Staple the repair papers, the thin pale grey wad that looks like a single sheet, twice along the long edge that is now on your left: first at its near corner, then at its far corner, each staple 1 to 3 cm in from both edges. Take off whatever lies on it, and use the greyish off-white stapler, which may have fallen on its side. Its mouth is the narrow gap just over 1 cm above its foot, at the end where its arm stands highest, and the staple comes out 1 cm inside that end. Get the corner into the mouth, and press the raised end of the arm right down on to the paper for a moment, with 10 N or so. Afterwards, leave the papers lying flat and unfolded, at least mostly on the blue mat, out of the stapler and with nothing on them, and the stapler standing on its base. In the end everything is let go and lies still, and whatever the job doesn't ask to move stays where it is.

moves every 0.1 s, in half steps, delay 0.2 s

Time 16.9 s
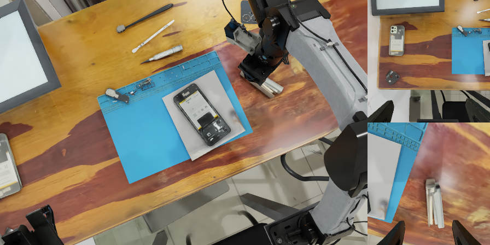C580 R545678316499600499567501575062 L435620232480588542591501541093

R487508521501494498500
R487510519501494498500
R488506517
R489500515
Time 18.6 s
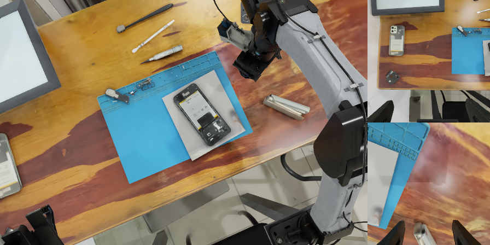C580 R543681319501600498563501578062 L435620232480588542591501541093

R551474447508480503500
R542478461506486502500
R537488466504488501500
R533492469504490501500
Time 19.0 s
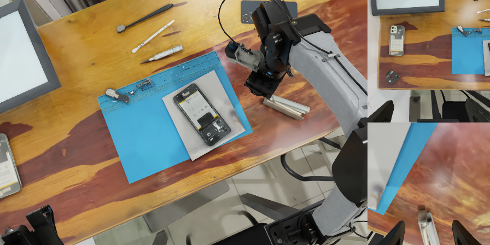C580 R549682308502600496552502585062 L435620232480588542591501541093

R532490468504492501500
R528488473504494501500
R525488477503494503500
R524490478
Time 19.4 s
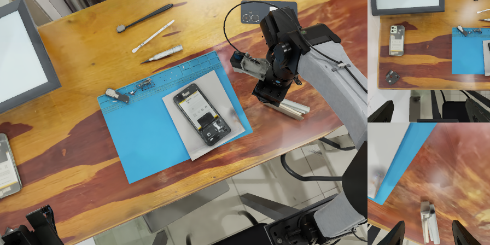C580 R553682304502600496547502588062 L435620232480588542591501541093

R524492478504496501500
R522490478
R519490481
R517490487
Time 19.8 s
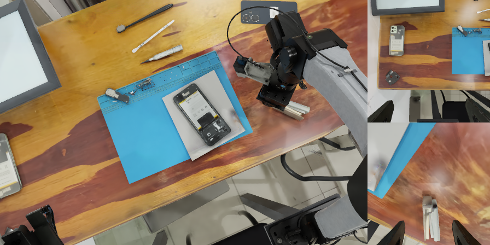C580 R555682302502600496544502590062 L435620232480588542591501541093

R516492490
R514492490
R514492490
R511492493
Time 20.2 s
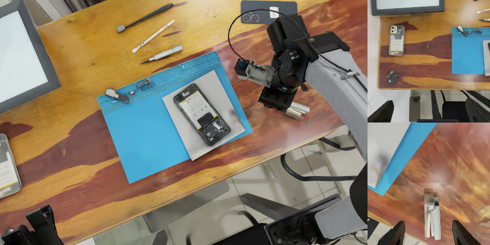C580 R556682300502600497543502590062 L435620232480588542591501541093

R506496496
hold
hold
hold
